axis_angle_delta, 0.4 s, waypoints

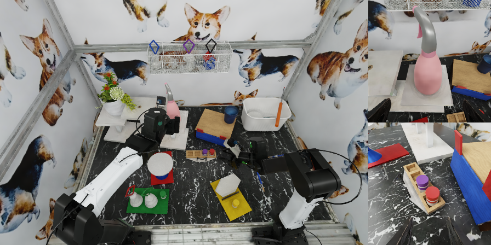R 356 -131 59, 45 77 -45, 86 -51 -1, 46. L 401 137 304, 91 -16 -39, -18 -98 0, 90. Camera -129 67 884, 65 -1 -76, -3 -100 -1

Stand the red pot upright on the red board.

right position: 0.6 0.4 0.2; rotation: 0.69 -0.52 -0.51 2.2; gripper: 4.5
left position: 0.0 0.0 0.0; rotation: 0.34 0.72 -0.60 0.1; gripper: 9.1
